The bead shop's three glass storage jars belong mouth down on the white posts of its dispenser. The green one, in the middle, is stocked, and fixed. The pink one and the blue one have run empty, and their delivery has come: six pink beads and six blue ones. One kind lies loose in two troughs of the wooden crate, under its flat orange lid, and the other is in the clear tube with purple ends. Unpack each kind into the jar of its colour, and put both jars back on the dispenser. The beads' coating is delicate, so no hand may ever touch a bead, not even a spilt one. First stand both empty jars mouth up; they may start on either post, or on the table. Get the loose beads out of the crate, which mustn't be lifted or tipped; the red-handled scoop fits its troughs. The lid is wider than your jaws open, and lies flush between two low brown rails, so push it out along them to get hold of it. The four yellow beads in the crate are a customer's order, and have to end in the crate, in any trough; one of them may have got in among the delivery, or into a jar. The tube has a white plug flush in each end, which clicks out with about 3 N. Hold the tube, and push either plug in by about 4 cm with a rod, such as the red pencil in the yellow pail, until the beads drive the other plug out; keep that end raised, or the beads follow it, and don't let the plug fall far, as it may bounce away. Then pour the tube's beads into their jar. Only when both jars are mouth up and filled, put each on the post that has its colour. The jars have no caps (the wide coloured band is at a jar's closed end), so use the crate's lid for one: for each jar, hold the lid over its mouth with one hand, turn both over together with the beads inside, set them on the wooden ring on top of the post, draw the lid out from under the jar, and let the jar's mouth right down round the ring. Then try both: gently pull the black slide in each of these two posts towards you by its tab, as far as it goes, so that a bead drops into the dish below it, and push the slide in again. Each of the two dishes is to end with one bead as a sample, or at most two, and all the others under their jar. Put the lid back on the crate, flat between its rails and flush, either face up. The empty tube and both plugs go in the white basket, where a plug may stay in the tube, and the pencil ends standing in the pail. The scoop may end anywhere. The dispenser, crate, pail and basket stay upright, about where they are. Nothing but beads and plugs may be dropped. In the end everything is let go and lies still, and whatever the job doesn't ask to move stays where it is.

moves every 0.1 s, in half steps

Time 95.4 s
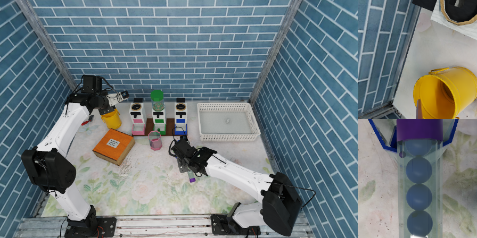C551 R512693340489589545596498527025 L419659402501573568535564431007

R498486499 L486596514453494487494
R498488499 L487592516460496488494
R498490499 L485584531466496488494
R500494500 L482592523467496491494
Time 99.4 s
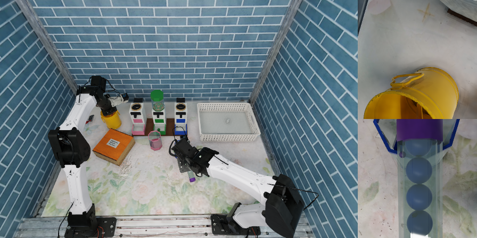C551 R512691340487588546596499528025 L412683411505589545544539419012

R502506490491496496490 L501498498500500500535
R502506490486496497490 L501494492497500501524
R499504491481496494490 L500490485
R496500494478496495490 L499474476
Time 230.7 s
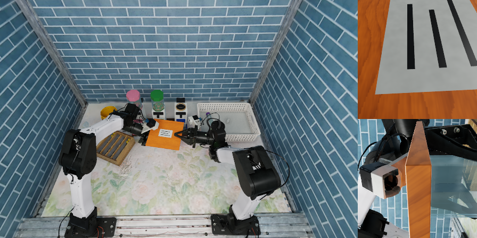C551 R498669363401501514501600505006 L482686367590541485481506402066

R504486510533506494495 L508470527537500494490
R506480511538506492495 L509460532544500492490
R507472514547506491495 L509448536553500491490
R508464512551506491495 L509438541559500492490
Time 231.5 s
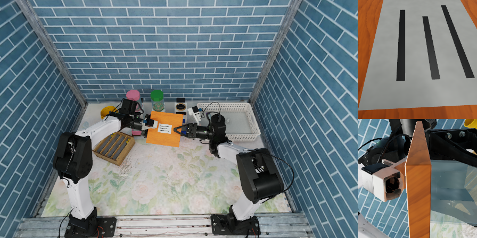C551 R497662365401501514508587548006 L484677375594535499482546413066

R513466510554506490495 L511426543568496491490
R515464510554506490495 L511422543568494491490
R517462511556506490495 L509418542568494491490
R518462514556506490495 L508416540569492489490
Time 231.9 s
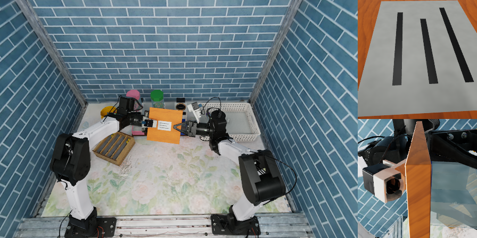C551 R497657366401502513510571570006 L485670380596528507485568428066

R518462514556506490495 L508414538569492489490
R518462514556506490495 L509414536569492489490
R520460515556508490495 L507408535571492490490
R520458515556508490495 L505406535571492490490
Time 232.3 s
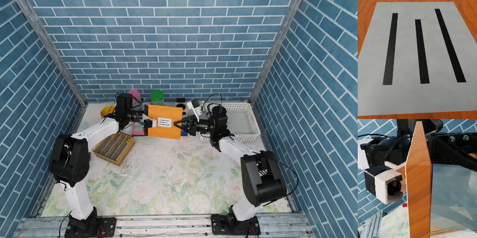C551 R497653368401502513512550586006 L486663384597521513489585449066

R521458513556508490495 L505404530570490487490
R520456515556508490495 L506400528570490487490
R520458515556508490495 L505398526571490486490
R520456515556508490495 L503396525571490486490
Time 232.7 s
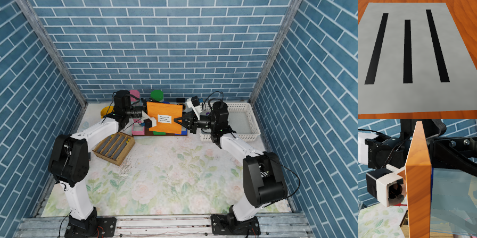C551 R498649369401502513513528595006 L487656386598513516493595469066

R521456513558508491495 L502394522571490486490
R522456515558510491495 L503394519571490486490
R524456516558510491495 L504392517571490484490
R523452518558512491495 L502390516571490484490
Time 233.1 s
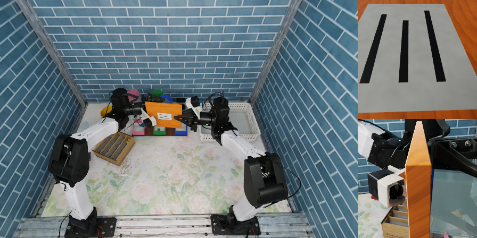C551 R498644369401503511511498599006 L487647388598502519498600499066

R524450521559512492495 L503388514570490483490
R526452521559514492495 L504392512570490483490
R525456523558514491495 L504400510568490482490
R527460524556516490495 L504408510566492481490
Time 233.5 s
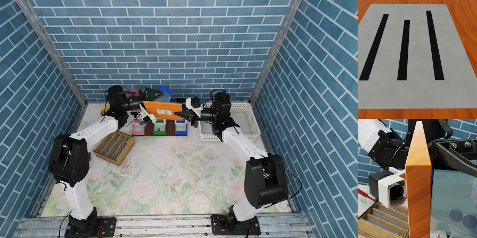C551 R498638370401502511510469595006 L487635388598491518504596528066

R526462526554516490495 L505414509564492481490
R526462526553516491495 L504416506561492482490
R526460526555516492495 L503420503561492482490
R526460526555516492495 L504420502560492481490
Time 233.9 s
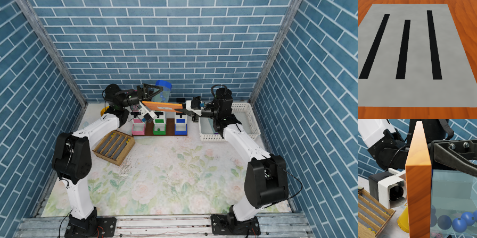C551 R499633371401502512509445583006 L487625388597481513509584554066

R525460528556516490495 L502424501560492481490
R525460528556516490495 L502428501558492480490
R525460528556514490495 L503434499556492480490
R525462529555514492495 L503440499554494479490
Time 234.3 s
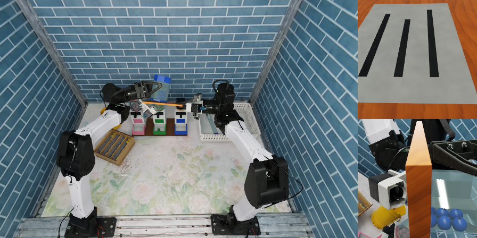C551 R499629372401502512507426567006 L487617386597475506513567573066

R525464529555514492495 L503446499551494480490
R525464529555514492495 L503448499551494480490
R523464529555514492495 L502452496550494479490
R524462527556514490495 L502452496550494479490
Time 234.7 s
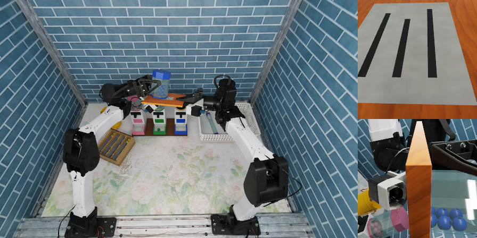C551 R500624374401501513504410542006 L487609384595469496517541590066

R524460527553514491495 L502456496548496478490
R524460527553512491495 L503458499543496479490
R524462527548512494495 L501464503539496479490
R523466524543512494495 L502470505532496481490
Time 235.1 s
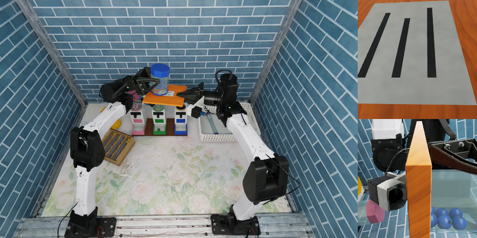C551 R500620375401501514502402521006 L487603382593466488519517597066

R521468522536512495495 L502476505525498482490
R522470520532512496495 L503480508518498482490
R520474519525512497495 L502484512511498483490
R520476519518512499495 L503488514505498483490
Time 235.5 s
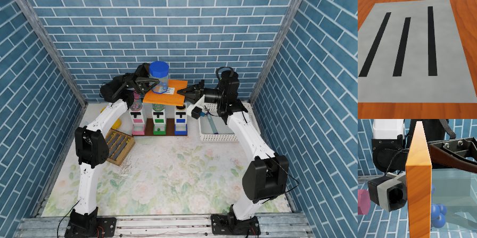C551 R501617376401501515500400506006 L487600380592466481520499598066

R519480516511510500495 L503492519498498484490
R519482516508510501495 L504494521493498486490
R520484515506510500495 L504496521491498485490
R518482514504510502495 L504496521488500487490
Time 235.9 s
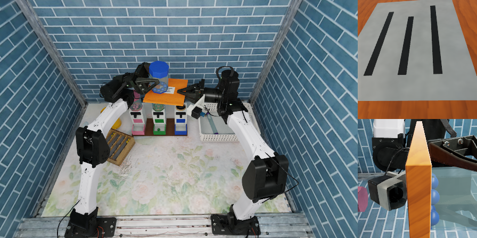C551 R501617377401501515499400502006 L487599379592467480519494598066

R519482512504510502495 L504494521488500487490
R517482511504510502495 L502494520488500487490
R514482508504508502495 L501494518487498488490
R509482504504506502495 L499492513490498492490
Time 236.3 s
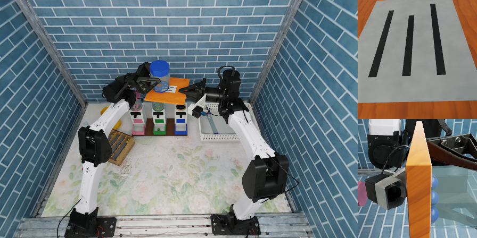C551 R503617378402501517499400502006 L488599381591462481519496598066

R506484502 L499494508491500494490
R504488500 L500498504
R503492499
R502494496
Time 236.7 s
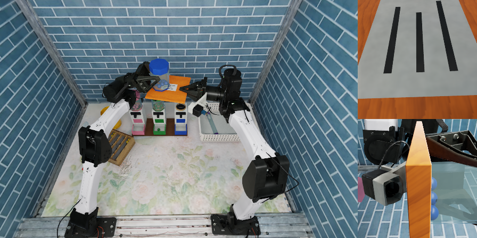C551 R503616379402501519500400501006 L487598382590460482519498598066

R500496496 L501504503
R500496496 L501504503
R500496496
R500496496
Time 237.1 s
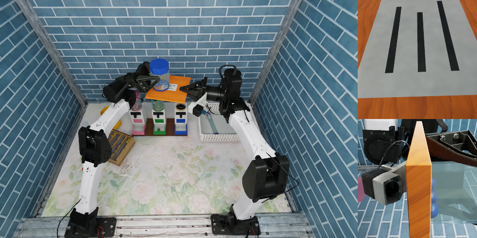C551 R503616379402501519500400502006 L487598382590460482519498598066

R500496496
R500496496
R500496496
R500496496
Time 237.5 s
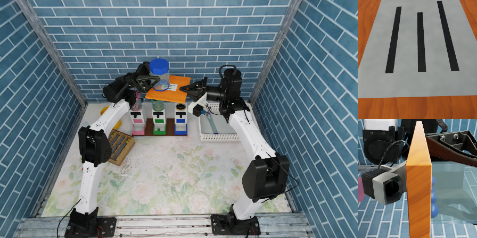C551 R503616379402501519500400501006 L487598382590460482519499598066

R500496496
R500496496
R500496496
R500498496
R500498496
R500498496 L501502498501500503527
R500498496 L501504498501500503527
R500500496 L501502498502500501522
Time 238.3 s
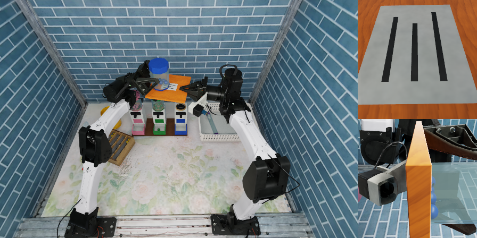C551 R503615379402500519500400500006 L488599382590460482519500598090

R497504501
R499504502
R499504502
R499504502
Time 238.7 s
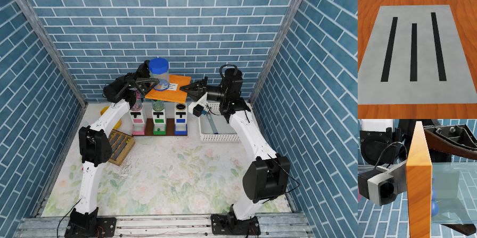C551 R503615379402500519500400500006 L488599382590460482519500598091

R499504502
R499504502
R499504502
R503504503 L492498503503496499500
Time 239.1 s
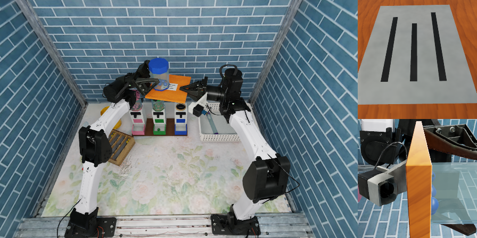C551 R503615379402500519500400500006 L488599382590460482519499598091

R507504505498502499495 L485498509
R519502512500506500495 L468498519501490498500
R527500518502508501495 L452494528501488498500
R537500521504512500495 L435492538494484498500
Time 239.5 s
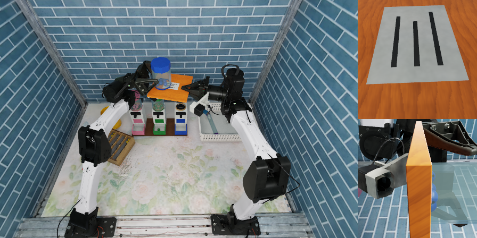C551 R506614380402500522500400499006 L485600385591461485516499599091

R537504521504512500495 L423480540490484494500
R523526514502508501495 L431474530476488490500
R514548508502506501495 L439462516467494485500
R507570505496504498495 L445448502456498480500
